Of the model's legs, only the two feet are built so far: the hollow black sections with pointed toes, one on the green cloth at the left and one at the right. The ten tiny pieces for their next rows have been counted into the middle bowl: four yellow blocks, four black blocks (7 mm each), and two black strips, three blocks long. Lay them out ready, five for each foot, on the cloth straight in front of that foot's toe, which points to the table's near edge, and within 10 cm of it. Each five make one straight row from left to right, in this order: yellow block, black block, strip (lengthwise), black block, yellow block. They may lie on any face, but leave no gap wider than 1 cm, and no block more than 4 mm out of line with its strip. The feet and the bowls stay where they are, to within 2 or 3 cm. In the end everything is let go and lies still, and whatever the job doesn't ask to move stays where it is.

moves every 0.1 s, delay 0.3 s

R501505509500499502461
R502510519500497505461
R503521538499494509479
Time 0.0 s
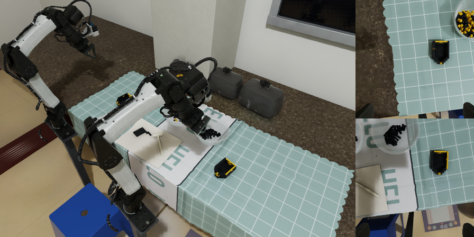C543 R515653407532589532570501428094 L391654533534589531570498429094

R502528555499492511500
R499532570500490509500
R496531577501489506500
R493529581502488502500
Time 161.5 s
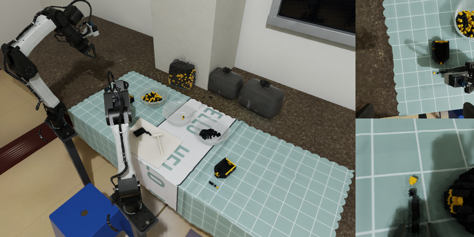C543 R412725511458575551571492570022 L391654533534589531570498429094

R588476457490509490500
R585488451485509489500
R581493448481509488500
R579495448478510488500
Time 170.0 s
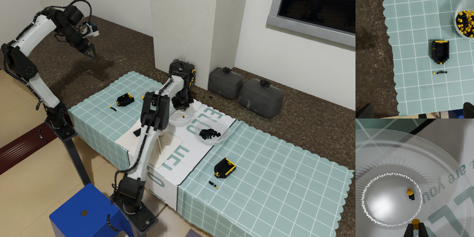C543 R508710494510596527595483527006 L391654533534589531570498429094

R403485495505480508500
R399485498506479509500
R405485499506480510500
R411486500505482510500
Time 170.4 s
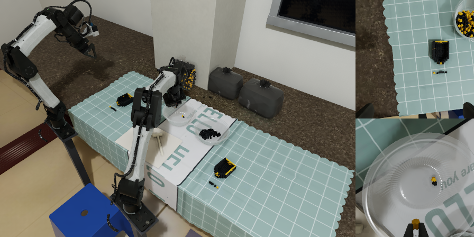C543 R493703488503596527592487536006 L391654533534589531570498429094

R414491500502484511500
R414495499499485511500
R415500500496485511500
R417509500492486510500
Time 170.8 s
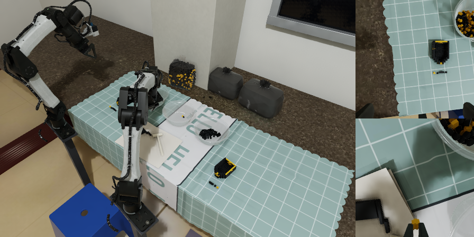C543 R463706486490597524583494555006 L391654533534589531570498429094

R423514517496488507500
R428516528500489505500
R440512535505493504500
R450508537508496503500
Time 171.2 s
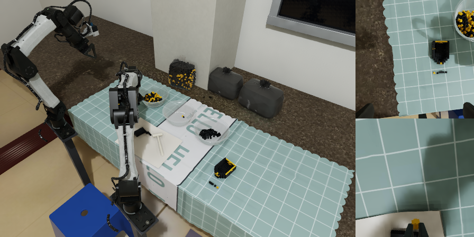C543 R437709489480596520573501568006 L391654533534589531570498429094

R465509530507499502500
R475510528507501501500
R487513519505503499500
R493513516504504499500
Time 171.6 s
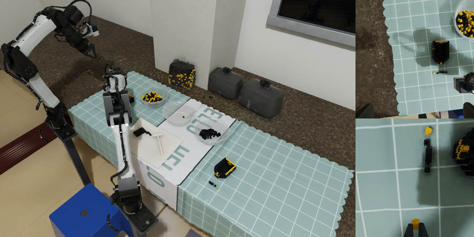C543 R419716500476595522567499574006 L391654533534589531570498429094

R495505511503503499500
R494499509504502500500
R493493508504501501500
R493491506504500501500
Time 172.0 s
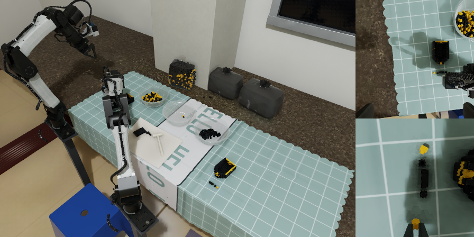C543 R416723504479595524569497572006 L391654533534589531570498429094

R493491505503499501500
R493491504503499501500
R493491504503499501500
R493492504503499501500
